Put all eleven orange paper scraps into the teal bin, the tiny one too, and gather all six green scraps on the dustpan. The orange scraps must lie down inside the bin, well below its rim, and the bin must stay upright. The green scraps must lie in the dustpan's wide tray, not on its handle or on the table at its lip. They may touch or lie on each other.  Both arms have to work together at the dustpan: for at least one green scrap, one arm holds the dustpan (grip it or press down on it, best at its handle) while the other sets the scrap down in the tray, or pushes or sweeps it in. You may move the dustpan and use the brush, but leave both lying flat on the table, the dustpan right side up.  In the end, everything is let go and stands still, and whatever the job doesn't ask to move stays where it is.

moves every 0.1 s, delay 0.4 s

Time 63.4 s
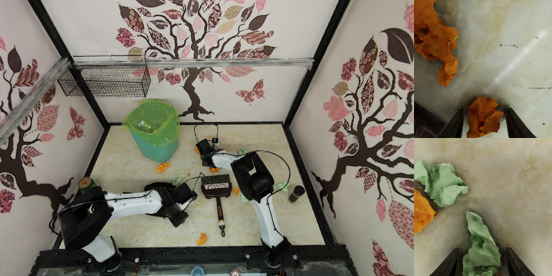C550 R508726400511582556599498483055 L466726323511599510565501424049

R500502497498500500460 L499500501500500500460
R500503497498500500464 L499500500500500500471
R500502497499500500472 L499500501500500500477
R500502497499500500472 L500500501500500500477
R500502497499500500472 L500500500500500500477
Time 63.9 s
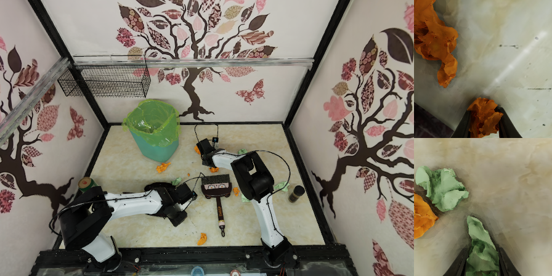C550 R508726401511581557599499483033 L467726323511599510565501424027

R500494498 L500493500
R500486497 L499486500
R501472497 L499471500
R501458497 L499457500
R500451498 L502452502
R498446502502500502490 L501457501
R497453505504500503490 L497474498
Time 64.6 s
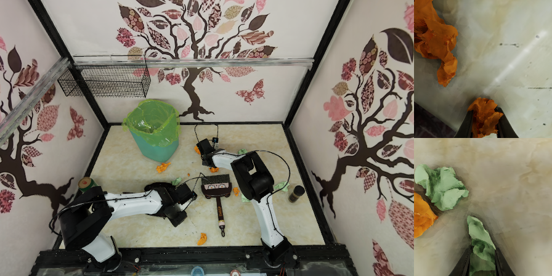C550 R508726400511582556599498483029 L466726323510599510565501424025

R497464504504500502490 L495485497
R498473503504500502490 L497489498
R498475503504500502490 L500489500
R497474505505500503490 L502489502
R497474505505500503490 L503488502
